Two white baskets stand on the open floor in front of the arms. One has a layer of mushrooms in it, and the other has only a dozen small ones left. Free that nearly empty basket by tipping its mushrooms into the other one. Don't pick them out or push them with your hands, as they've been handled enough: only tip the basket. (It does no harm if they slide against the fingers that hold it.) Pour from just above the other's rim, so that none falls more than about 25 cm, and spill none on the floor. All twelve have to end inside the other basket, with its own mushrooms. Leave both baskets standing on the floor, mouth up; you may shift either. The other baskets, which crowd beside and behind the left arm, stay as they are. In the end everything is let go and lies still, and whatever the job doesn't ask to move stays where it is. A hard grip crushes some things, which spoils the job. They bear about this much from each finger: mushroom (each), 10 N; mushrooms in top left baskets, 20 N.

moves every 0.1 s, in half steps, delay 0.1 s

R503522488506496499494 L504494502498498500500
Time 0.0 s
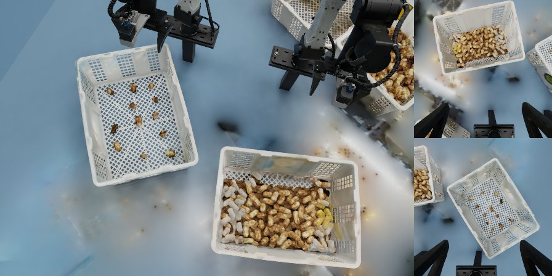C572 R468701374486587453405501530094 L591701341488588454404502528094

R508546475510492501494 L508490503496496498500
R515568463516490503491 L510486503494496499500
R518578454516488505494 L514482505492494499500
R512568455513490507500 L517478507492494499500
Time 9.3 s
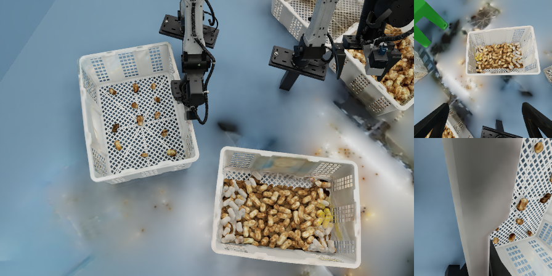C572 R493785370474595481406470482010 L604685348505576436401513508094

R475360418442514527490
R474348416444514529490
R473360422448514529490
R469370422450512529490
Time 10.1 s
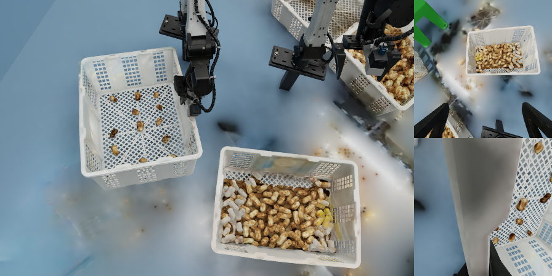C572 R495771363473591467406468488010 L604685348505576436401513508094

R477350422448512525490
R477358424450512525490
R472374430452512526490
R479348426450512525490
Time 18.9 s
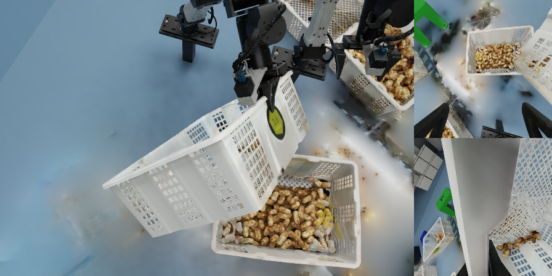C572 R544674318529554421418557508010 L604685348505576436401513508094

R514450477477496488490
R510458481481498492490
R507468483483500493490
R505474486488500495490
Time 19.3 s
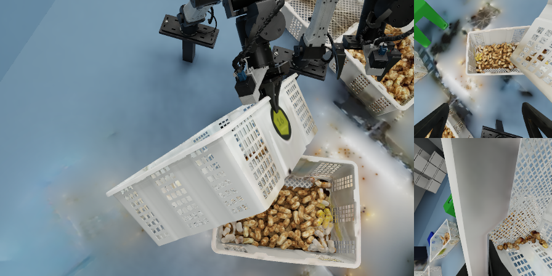C572 R546671316532548419420560504010 L604685348505576436401513508094

R503478488488500497490
R501482494492500499490
R500488496494500499490
R500490498
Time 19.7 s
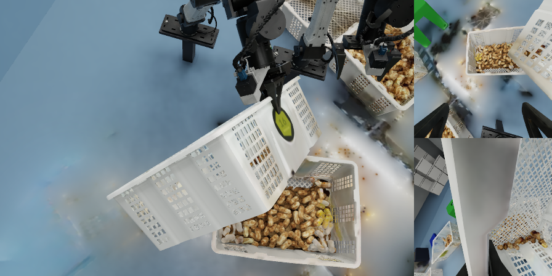C572 R546669315533545417421561502010 L604685348505576436401513508094

R500490498
R500488498
R500488498
R506494477495500490490
R512498459494498482490
R518502430493496470490
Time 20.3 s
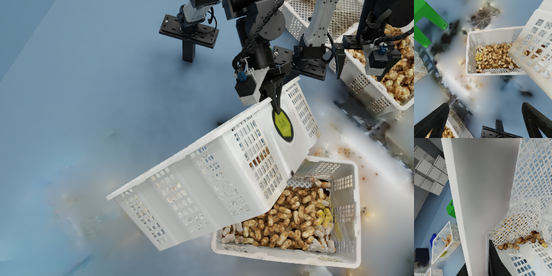C572 R545669314533544417422563502010 L604685348505576436401513508094

R526510407492492461490
R525508399490490455490
R522492406486486451490
R521466422477484450490
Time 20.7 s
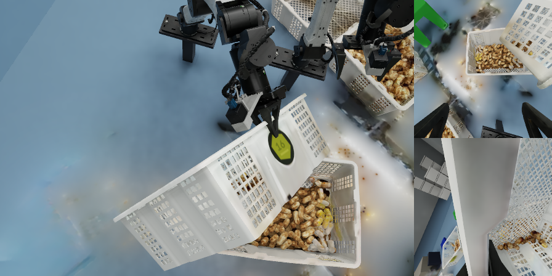C572 R545675300539539417433574503010 L604685348505576436401513508094

R522446430471482448490
R525440438465480449490
R529440439461478451490
R531452445460476453490
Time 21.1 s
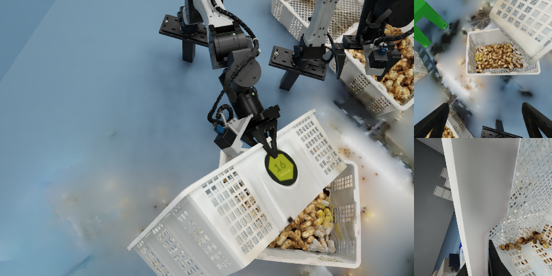C572 R544673289548522415449586494010 L604685348505576436401513508094

R532456449458476454490
R526468457458478456490
R521478464458478456491
R520480472456478454491
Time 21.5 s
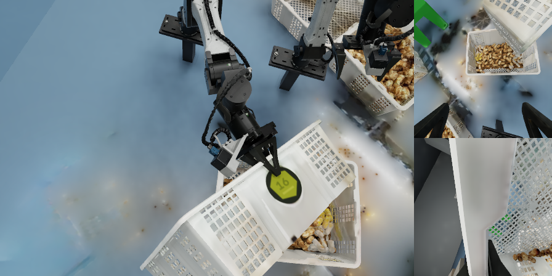C572 R546676281554503416465592481010 L604685348505576436401513508094

R515476483454478452491
R510476495453478450491
R503478506453480448491
R497486516455480448491
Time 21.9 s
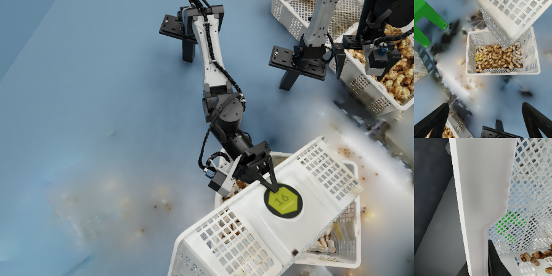C572 R547684275557483420484594468010 L604685348505576436401513508094

R492496521459482445491
R486506527461482445491
R481516530465484445491
R477518532469486447491
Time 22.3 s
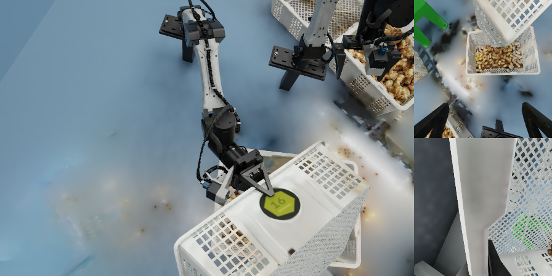C572 R547692275556462427505590457010 L604685348505576436401513508094

R471518531471490448491
R467514531476494452491
R462514529478496454491
R468502523485498463491
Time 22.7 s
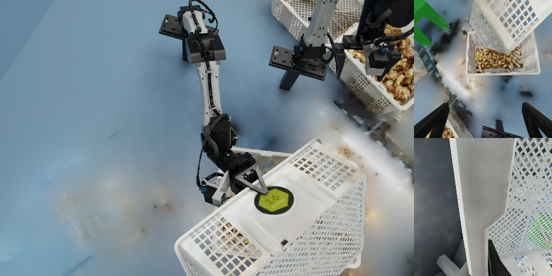C572 R545699277553446434522583449010 L604685348505576436401513508094

R473494516489500471491
R477488510494500476491
R479488508494502480491
R482494504496502482491
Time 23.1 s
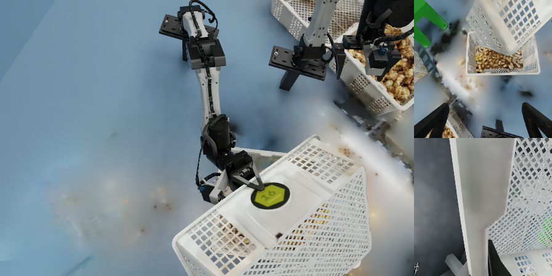C572 R544699279551441437527580446010 L604685348505576436401513508094

R482498502498502482491
R484500499499502486491
R488500501499502490491
R500474500500502502491
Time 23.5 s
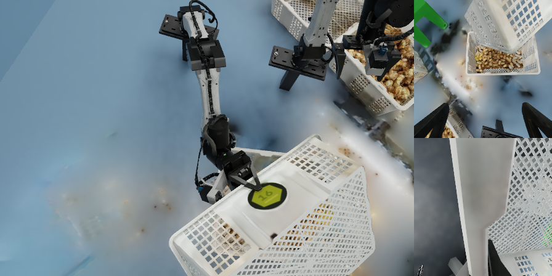C572 R542700278546440435530580448010 L604685348505576436401513508094

R510444501501504516491
R522412498505506532491
R530382497510508545491
R535348507511508555491
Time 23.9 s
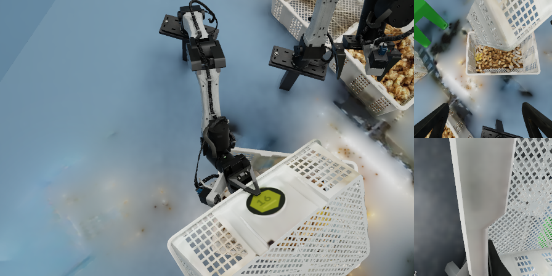C572 R543702274547449429523586454010 L604685348505576436401513508094

R530344525498502544491
R524356538487496531491
R526350544485496535491
R530356543496498545491
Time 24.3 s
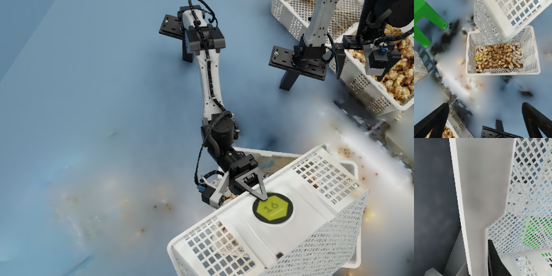C572 R544693272551460424509590458010 L604685348505576436401513508094

R528370544498496540491
R527358552498496542490
R525370556491492533491
R526368564495492539491
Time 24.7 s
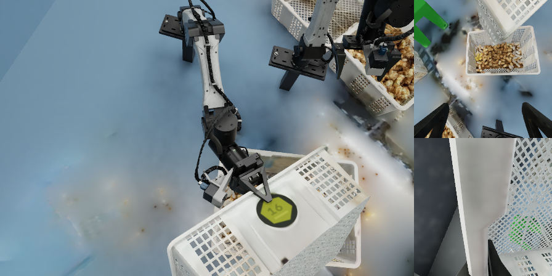C572 R545687271553475419493594467010 L604685348505576436401513508094

R525364574500492542491
R525372572495492537491
R525380572488488527491
R524392570484486518490
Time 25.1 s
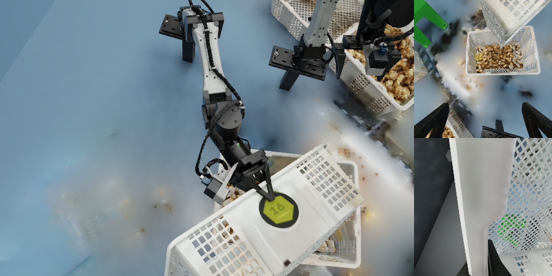C572 R545683272553488416481595475010 L604685348505576436401513508094

R524400564481486514491
R526404562481486512491
R526398562479484510491
R524394562477484508491
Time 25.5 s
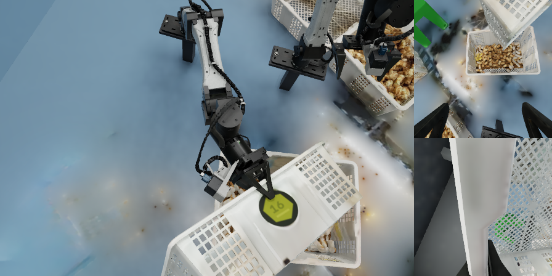C572 R545684273553493416478595478010 L604685348505576436401513508094

R521396558476486504491
R518412549478488502491
R515442531484492501491
R507482509494496501491
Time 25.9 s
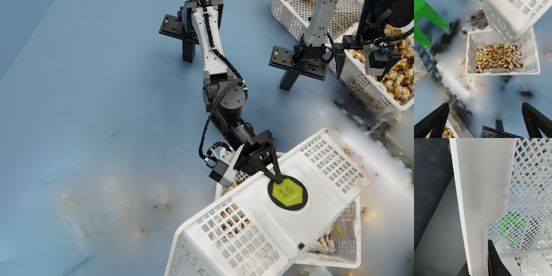C572 R548667281559484421478591465010 L604685348505576436401513508094

R501522488
R496546474508502499491
R494550472510504499491
R494550472510504499491
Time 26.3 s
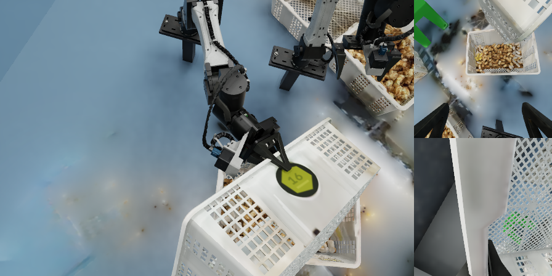C572 R549663283561481423478590461010 L604685348505576436401513508094

R481536490511506509491
R468520505512510519491
R456504528511512529491
R443478553509514537491
R436452568503514536490
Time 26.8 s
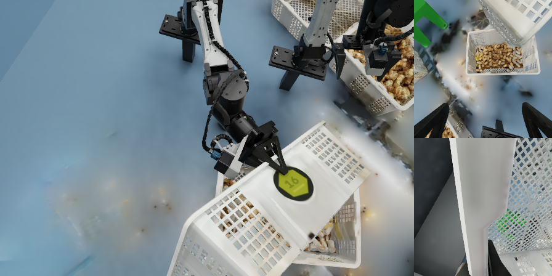C572 R547670283560493420469590469010 L604685348505576436401513508094

R431430586497512538491
R434424594492510541491
R442438592494508541491
R442466588500508542491
